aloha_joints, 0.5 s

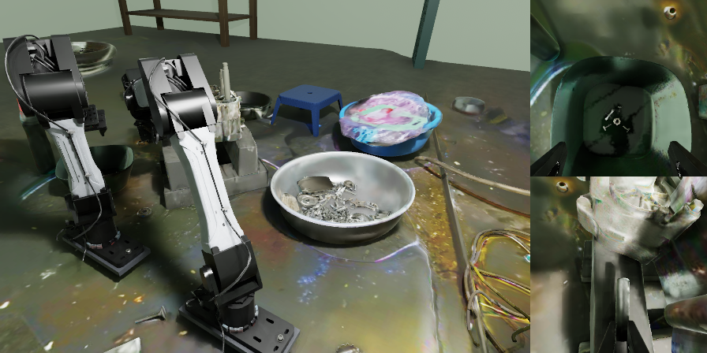R joints 64 121 98 -25 23 2, 307 283 166, 62 38 -68, 70 -67 26, 11. L joints 61 72 53 -37 5 5, 172 466 176, 34 44 -83, 80 -59 1, 87. Camera -295 -432 565, 73 45 -52, 53 -85 0
[1.059, 1.258, 0.920, -0.646, 0.081, 0.089, 0.92, 1.116, 2.116, 1.714, -0.432, 0.403, 0.033, 0.11]

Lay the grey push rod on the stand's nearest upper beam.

[1.059, 1.258, 0.920, -0.646, 0.081, 0.089, 0.92, 1.113, 2.133, 1.688, -0.388, 0.404, 0.029, 0.05]
